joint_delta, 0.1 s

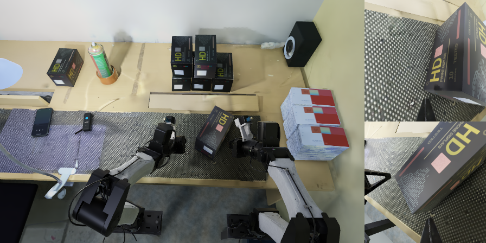R joints 2 67 41 -31 -32 -1, 282 -129 140, 45 55 -71, 34 -84 -44, 0. L joints -22 81 32 5 16 -28, 313 52 87, 54 -52 -66, -19 -84 50, 0. Camera -82 33 950, 49 3 -87, 4 -100 -1

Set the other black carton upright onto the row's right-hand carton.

R641451360699754787500 L546617544592656746500
